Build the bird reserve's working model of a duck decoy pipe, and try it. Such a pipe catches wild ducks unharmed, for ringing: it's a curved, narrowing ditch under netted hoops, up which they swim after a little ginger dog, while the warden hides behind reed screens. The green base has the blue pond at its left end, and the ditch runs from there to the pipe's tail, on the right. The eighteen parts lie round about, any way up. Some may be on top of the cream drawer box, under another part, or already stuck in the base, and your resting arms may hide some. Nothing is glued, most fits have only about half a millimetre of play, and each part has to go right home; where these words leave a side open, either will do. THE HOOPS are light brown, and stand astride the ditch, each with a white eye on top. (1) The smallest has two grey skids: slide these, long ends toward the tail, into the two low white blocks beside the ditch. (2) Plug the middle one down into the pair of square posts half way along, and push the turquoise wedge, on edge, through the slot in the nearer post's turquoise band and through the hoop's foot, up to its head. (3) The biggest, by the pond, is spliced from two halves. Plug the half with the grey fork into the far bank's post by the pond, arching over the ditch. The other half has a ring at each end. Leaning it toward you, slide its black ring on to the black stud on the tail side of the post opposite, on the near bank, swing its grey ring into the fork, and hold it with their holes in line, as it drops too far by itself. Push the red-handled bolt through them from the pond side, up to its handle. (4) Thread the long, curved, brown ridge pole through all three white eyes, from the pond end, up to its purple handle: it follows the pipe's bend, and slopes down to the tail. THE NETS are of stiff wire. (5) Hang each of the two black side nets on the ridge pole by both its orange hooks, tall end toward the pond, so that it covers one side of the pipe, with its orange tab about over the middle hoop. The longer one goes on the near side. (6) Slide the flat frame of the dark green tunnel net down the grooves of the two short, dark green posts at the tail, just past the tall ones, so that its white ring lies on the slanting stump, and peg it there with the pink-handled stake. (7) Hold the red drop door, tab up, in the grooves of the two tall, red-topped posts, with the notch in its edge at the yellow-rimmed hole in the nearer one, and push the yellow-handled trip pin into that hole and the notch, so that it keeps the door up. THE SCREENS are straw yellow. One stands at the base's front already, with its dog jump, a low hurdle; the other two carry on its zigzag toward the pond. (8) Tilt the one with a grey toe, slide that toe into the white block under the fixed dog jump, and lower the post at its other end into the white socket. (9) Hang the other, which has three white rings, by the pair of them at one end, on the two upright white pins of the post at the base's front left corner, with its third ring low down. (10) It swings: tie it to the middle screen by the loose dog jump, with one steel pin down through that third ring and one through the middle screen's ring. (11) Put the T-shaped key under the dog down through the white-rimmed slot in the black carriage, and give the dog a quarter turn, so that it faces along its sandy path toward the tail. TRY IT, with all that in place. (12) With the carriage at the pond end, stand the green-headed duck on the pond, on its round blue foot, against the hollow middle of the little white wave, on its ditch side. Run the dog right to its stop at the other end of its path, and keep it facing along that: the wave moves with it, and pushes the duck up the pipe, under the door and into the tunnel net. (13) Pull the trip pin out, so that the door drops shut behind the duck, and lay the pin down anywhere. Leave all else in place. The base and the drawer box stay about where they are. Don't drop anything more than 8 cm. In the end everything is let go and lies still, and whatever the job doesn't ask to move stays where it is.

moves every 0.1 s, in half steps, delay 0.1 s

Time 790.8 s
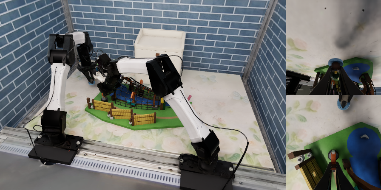C538 R449658452466588533566498575010 L425664491511598483579502562020

R494498508
R494498508
R494498508
R494498508503500503514 L512486503503500499490
R494498508503500503514 L524472506
R505488498500500500512 L533434519514500497490
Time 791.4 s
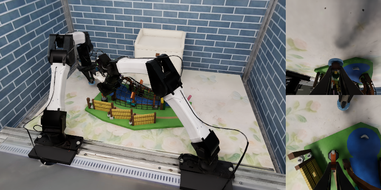C538 R448658453465588533566498575017 L425664491511598483579502562019

R525476478494500493500 L538398532522498494490
R540446469496500494506 L538368534530496487490
R552420466497498497506 L536344529535494480490
R575392458 L545348526537492481490
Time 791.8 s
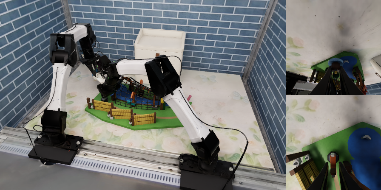C538 R450661451467589532566497575028 L432649499514599497579490561020

R588364458505498504500 L560354528538490482490
R610364447506496507500 L596416515524494489490
R625380443507496505500 L623476499509500493490
R622408440507496505500 L621542467487502499490
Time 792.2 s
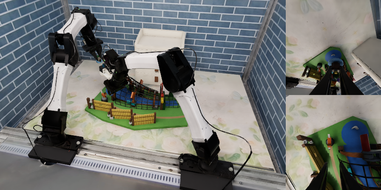C538 R464646444467588534567497574028 L444633502519597512577477560020

R609426440508494508500 L604580451475500502490
R573462451504492506500 L570608445469496506490
R546488465499492502500 L549608447470494509490
R520492480499492502500 L529588463480494506490
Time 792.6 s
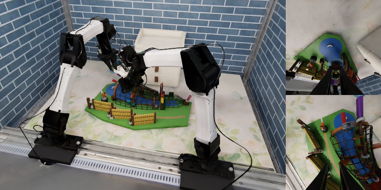C538 R478642438467587536568496573028 L459649489515599493580492559020

R512490483499492502500 L521570472487496505490
R511482485499494502500 L513560484492496503490
R511478485499494502500 L511550490496498500490
R511478485499494502500 L508544497498498499490
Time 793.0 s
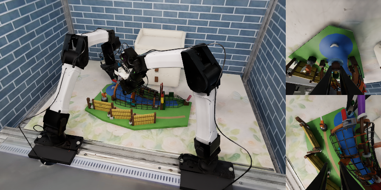C538 R478643438466587536568496573028 L461659484511598486580499561020

R512480483497494501500 L506542501
R511480485 L501540503498498499490
R510480487 L497538501498498499490
R507486490 L499528502
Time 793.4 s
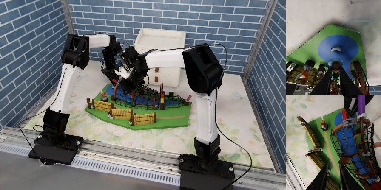C538 R479641437465587535566497575028 L461665483511598485579501561020

R505496493 L497524501
R502504496 L498514504
R500504500 L498512504
L499512502
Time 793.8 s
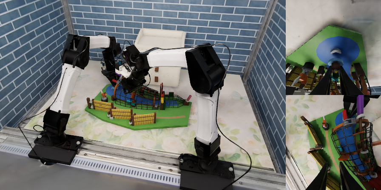C538 R480640436465587534566497575028 L461666483511598485579501561020

L498512499
L499510497
L499510497
L501508498
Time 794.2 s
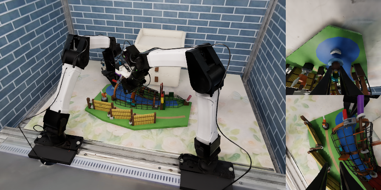C538 R480640436465587534566497575028 L461667483511598485579501561020

L503504499
hold
hold
hold
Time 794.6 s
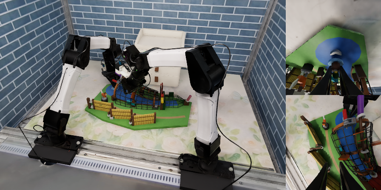C538 R480640436465587534566497575028 L461668483511598484579501561020

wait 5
L499504502
L498510504
L500516504
L498520506
L495520507
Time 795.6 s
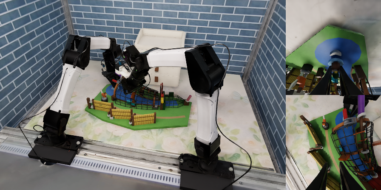C538 R480640436465587534566497575028 L461669483511598484579501561020

L495518507
L493518506
L493514506
L492512503
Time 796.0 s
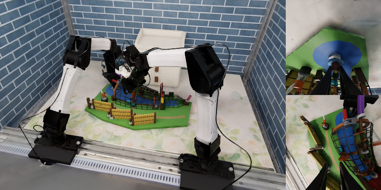C538 R480640436465587534566497575028 L461671484511598484579501561020

L492508503
L493506501
L493506501
L493506501
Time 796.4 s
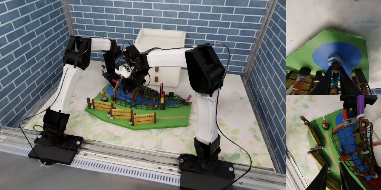C538 R480640436465587534566497575028 L461671484511598484579501561020

L495504502
L495504502
L495504502
L495504502
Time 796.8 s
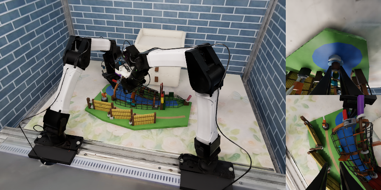C538 R480640436465587534566497575028 L461671484512598483579500561020

L497504501
L500500500500500500490
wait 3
L500500500500500500514
L500500500500500500512
